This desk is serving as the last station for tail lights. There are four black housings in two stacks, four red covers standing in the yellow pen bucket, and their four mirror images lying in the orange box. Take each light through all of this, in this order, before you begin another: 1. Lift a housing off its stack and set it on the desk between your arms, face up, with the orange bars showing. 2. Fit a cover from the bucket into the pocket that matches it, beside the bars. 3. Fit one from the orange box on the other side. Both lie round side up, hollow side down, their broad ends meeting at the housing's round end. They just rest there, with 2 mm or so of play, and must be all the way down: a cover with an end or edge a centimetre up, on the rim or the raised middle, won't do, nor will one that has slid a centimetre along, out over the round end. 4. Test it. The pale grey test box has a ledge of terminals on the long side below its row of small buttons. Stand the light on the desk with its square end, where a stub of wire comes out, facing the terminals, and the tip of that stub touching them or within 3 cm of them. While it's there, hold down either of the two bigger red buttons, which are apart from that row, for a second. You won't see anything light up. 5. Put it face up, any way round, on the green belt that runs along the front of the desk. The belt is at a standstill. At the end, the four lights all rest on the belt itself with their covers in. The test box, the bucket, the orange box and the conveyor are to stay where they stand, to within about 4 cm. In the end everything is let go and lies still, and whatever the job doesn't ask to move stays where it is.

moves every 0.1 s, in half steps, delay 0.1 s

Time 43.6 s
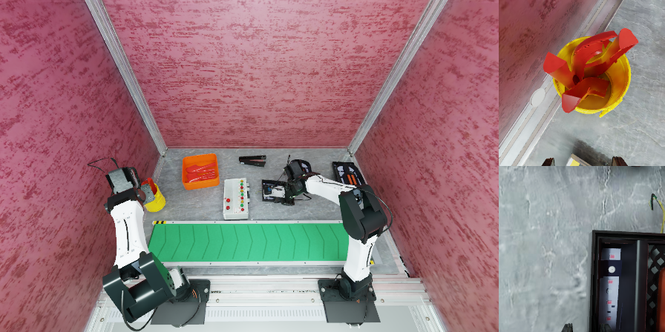C551 R531715370452587512496484599016 L395674353467578552585501552035

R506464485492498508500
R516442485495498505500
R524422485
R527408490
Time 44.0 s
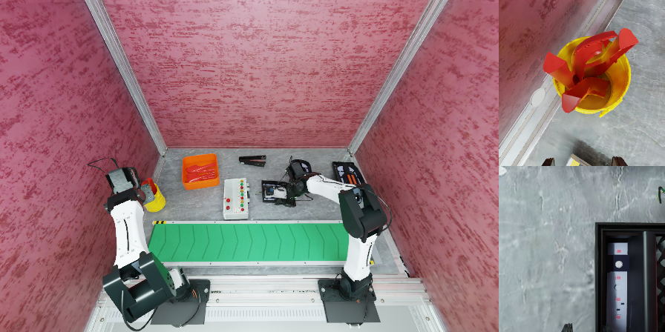C551 R534714368450586507497490599016 L395674353467578552585501552035

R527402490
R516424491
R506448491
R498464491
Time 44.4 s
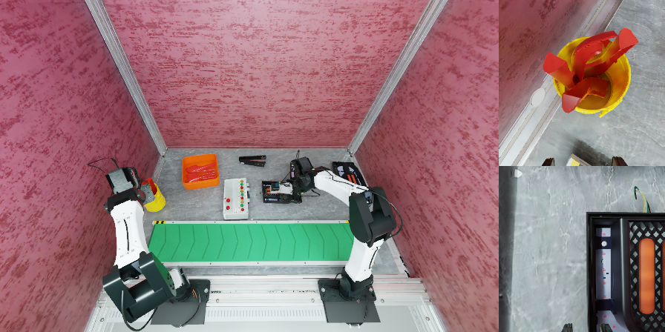C551 R538706368450586507497489599016 L395674353467578552585501552035

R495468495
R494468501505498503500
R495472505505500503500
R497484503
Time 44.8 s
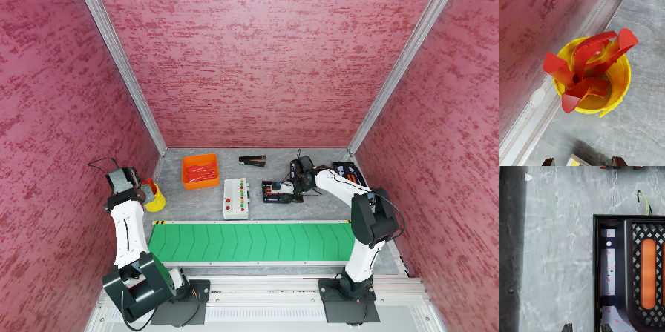C551 R538703367449586507496489599016 L395674353467578552585501552035

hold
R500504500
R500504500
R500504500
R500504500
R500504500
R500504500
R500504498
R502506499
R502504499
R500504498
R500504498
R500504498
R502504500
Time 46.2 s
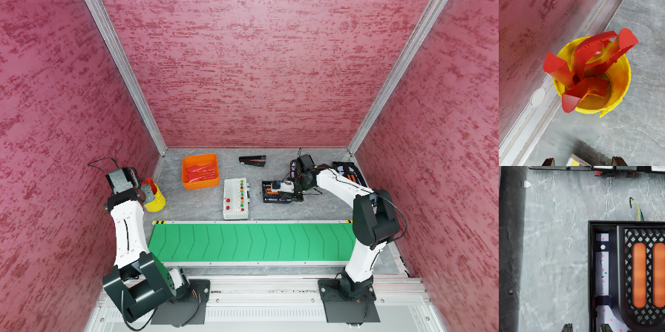C551 R537702367449585508496488599016 L395674353467578552585501552035

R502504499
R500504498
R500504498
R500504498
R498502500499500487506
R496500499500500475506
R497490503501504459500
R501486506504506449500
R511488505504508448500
